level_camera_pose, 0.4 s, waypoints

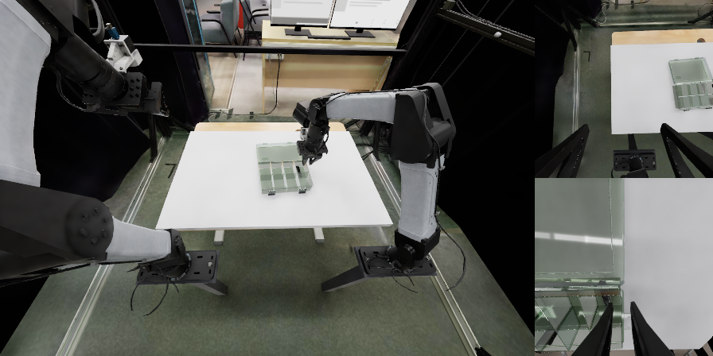R 171 521 475, 0 100 2, 100 0 10, 24. L -283 245 376, -1 87 50, 100 1 1, 95. Camera 571, 2 80 60, 100 -2 0
R543630369500600502600500510024 L429561344499587550600501501095

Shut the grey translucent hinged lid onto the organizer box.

R543622370499599510600500508030
